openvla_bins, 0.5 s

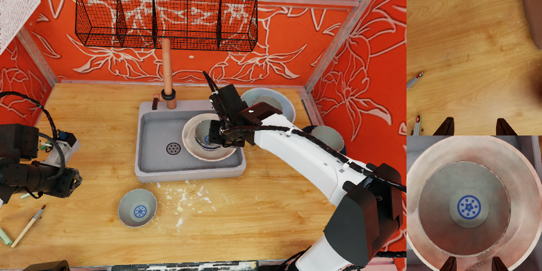R 51 8 690, -19 15 97, 98 14 17, 32. L -352 117 584, 2 21 98, 97 22 -6, 39. Camera 717, 7 -56 -83

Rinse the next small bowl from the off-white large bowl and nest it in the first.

146 109 137 129 128 128 91 128 128 128 128 128 128 105
